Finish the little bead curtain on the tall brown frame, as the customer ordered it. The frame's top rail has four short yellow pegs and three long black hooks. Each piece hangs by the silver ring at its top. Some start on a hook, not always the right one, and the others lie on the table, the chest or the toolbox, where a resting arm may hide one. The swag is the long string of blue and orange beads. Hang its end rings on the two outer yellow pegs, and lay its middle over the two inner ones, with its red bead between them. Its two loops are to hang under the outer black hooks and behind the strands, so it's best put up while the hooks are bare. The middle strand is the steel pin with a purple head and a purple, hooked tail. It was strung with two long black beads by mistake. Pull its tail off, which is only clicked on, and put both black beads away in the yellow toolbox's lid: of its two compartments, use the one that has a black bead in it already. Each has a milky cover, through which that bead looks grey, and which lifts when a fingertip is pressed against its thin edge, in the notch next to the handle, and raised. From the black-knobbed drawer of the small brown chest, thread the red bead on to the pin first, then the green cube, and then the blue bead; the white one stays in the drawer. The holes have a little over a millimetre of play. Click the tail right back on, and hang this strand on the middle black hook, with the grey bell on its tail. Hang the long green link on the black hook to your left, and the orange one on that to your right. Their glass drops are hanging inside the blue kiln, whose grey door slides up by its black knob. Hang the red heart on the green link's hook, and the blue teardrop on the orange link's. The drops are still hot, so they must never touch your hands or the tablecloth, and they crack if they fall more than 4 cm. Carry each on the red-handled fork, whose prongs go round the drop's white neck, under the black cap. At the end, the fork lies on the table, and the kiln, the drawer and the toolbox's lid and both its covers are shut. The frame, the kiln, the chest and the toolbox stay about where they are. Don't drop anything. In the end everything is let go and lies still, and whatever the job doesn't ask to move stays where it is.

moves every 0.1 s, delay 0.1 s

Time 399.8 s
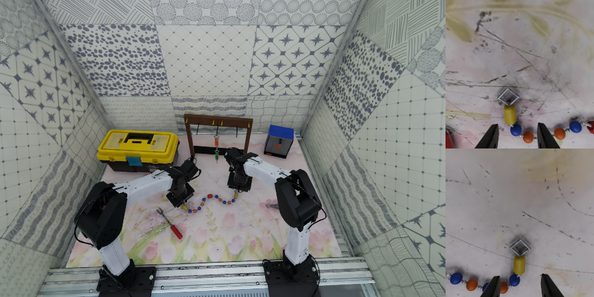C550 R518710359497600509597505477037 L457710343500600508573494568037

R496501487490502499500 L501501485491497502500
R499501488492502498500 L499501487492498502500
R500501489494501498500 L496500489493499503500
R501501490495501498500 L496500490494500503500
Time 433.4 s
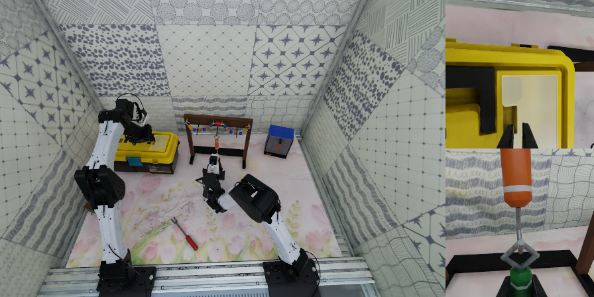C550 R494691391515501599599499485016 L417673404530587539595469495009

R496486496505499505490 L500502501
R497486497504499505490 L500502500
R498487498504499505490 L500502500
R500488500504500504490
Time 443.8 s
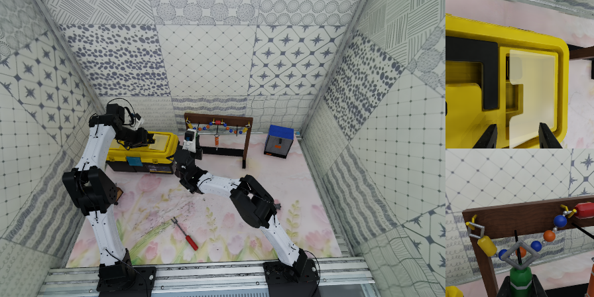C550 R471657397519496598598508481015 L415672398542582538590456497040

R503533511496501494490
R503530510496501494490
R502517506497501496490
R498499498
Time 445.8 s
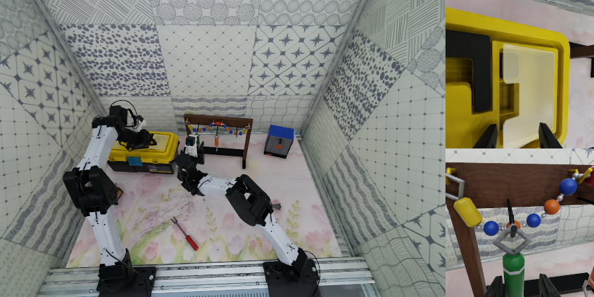C550 R472670397522501598598497478034 L418674397543582537589455497040

R523480475504494505500 L509498502
R536475487505494508500 L508498501
R535478494505493507500 L506498502
R536482497504491507500 L505493502
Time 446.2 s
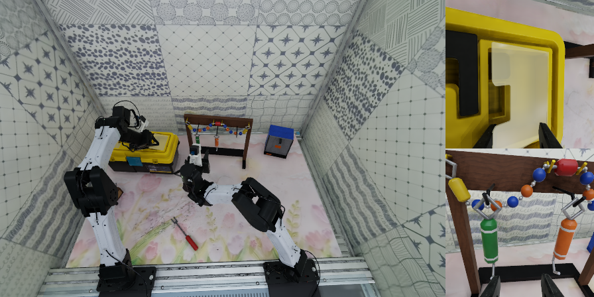C550 R480670388519503598598494481038 L420675397543582537589454497040

R535487496504489506500 L505489502
R527489495504489506500 L504487502
R512486497504490507500 L505482502
R498485499505491508500 L506478501
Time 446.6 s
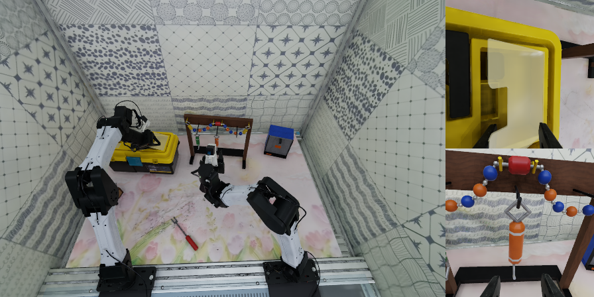C550 R494670387516504599598493484038 L422674397544582537589454497040

R493487499504492507500 L509477500
R494489499504494506500 L511479499
R495490498504495505500 L515483499
R495489498504495505500 L518487499
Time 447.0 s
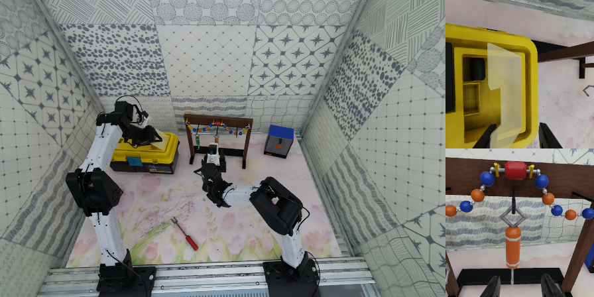C550 R494669387513503599599495487038 L426667397544581538589454495040

R496490499503496505500 L522493499
R497491499502497504500 L524498498498498501500
R498495499501498502500 L519493500500497501500
L513487503503496501500
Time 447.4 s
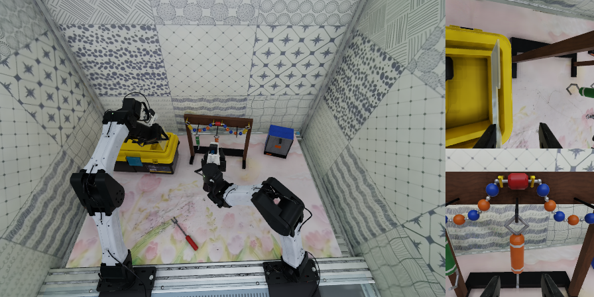C550 R493666387509501600600500491038 L435665396545581537588454494040

R500503500 L505486504504495501500
R501503500 L498480506506495501500
R501503501 L494477507508495501500
R500503500 L493477508508496501500
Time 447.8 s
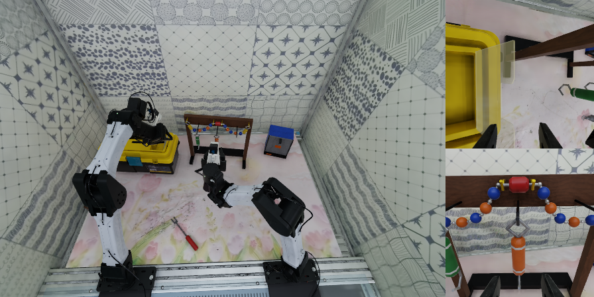C550 R493666387509500600600501491038 L438663396545581538588453496040

R500502500 L494478508508496502500
R500502500 L494479508507496502500
R501502500 L493480508507496502500
R500502500 L494480507507497501500
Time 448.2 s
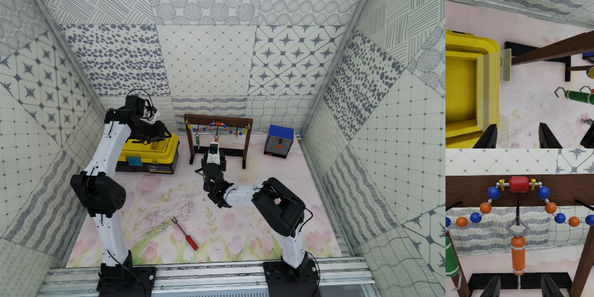C550 R493666387509500600600501491038 L438660397543580542589454497040

R500502500 L494483505506497501500
R500502500 L495485505506497501500
R501502501 L495486505505497501500
L495488505505498501500
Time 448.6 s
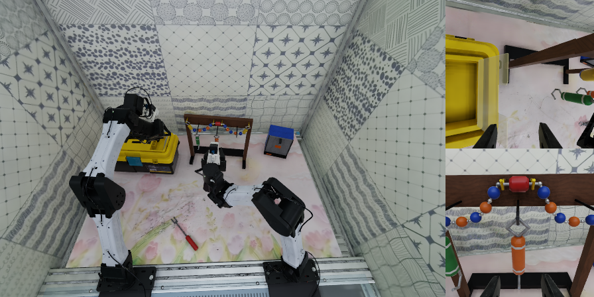C550 R493666387509501600600501491038 L437657397543579544588453497040

L495491505504498502500
L495492506504498502500
L495492506504498502500
L496492505504499501500
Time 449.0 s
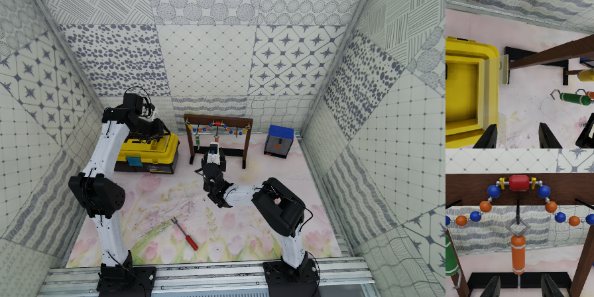C550 R493666387509501600600500491038 L437656397542579545589454497040

L497494504503499501500
L498497503
L499497502
L499498501
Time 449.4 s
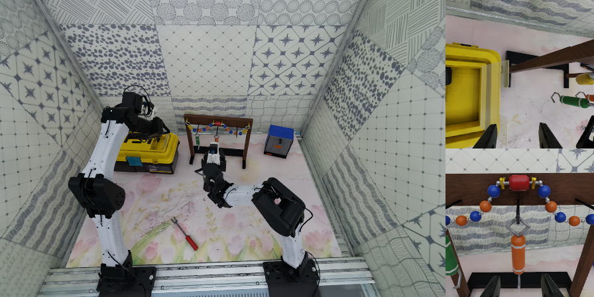C550 R493666387509501600600500491038 L436655398541578547589455497040

hold
hold
hold
R500501506501502501500 L488505493500501502500
R500501512501503501500 L475509486500502504500
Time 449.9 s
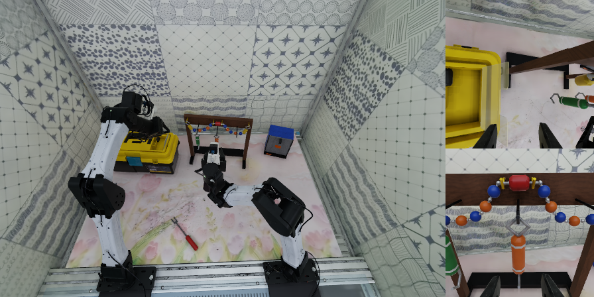C550 R493666387509501600600500491038 L436654398541578548589455496040

R500501517502503502500 L466514479499504506500
R501500521502504502500 L459514478500504507500
R502499521502504502500 L460516479500506507500
R501498519502503502500 L467518479500507507500
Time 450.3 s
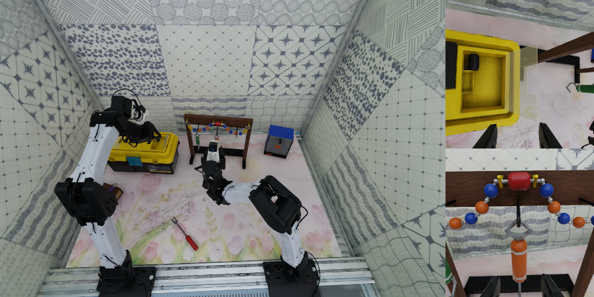C550 R493667391511500599599501489038 L426657392537580547592460497040

R501498517502503502500 L468519478499508507500
R501500516502503502500 L468520477499509507500
R500501516502503502500 L468518477499509507500
R500501512 L468520476499509506500
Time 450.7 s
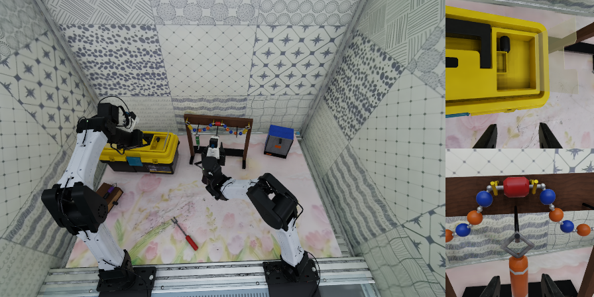C550 R493666395514499599599503486038 L414661385532583545594467493040

R500500508 L469522475499509506500
R500499505 L472523476498508506500
R499499504 L472525477499509506500
R499499504 L472526478499509506500
